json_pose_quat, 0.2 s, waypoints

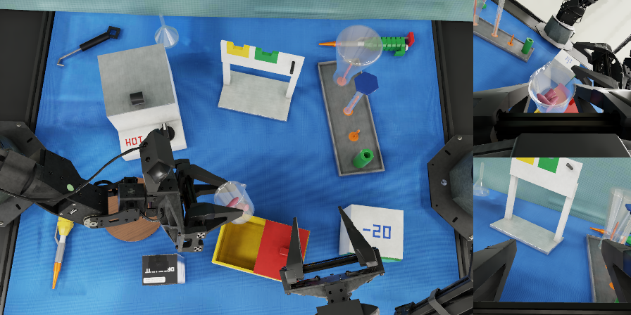R -87 -128 154, 96 26 9, 23 -94 24, 66. L -59 8 154, 12 -95 -29, -83 -26 50, 47. Camera -180 4 819, 27 0 -96, 3 -100 1
{"right": {"position": [-0.087, -0.128, 0.154], "rotation": [0.006, -0.655, -0.169, -0.737], "gripper": 0.066}, "left": {"position": [-0.059, 0.008, 0.154], "rotation": [0.498, 0.726, -0.347, 0.324], "gripper": 0.047}}

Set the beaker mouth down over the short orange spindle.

{"right": {"position": [-0.120, -0.106, 0.155], "rotation": [0.019, -0.612, -0.203, -0.764]}, "left": {"position": [-0.085, -0.002, 0.177], "rotation": [0.562, 0.697, -0.326, 0.304], "gripper": 0.003}}
